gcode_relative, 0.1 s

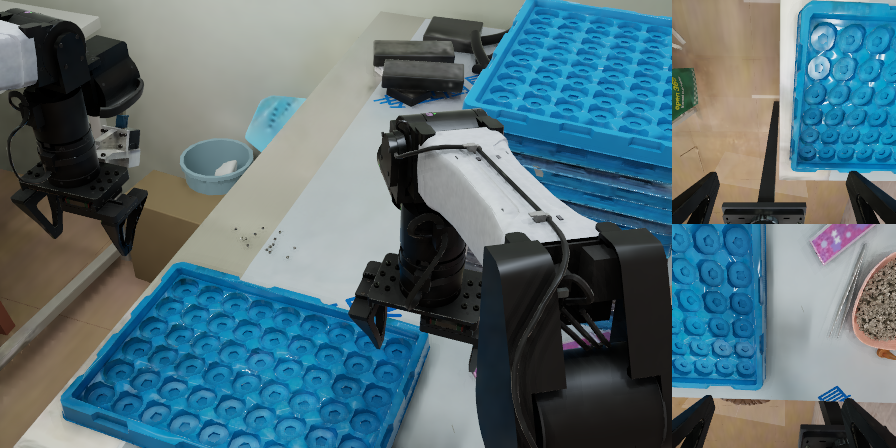R 282 -150 159, 6 -1 -100, 1 -100 1, 94. L 314 268 161, 1 0 -100, 1 -100 0, 94. Camera -246 -252 727, 74 28 -61, 35 -94 0

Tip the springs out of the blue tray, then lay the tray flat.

T1 G91 G1 X0.1 Y-0.3 Z-0.3 A0.0 B0.0 C0.0 S94.6
T2 G91 G1 X0.0 Y0.0 Z0.0 A0.0 B0.0 C0.0 S94.6
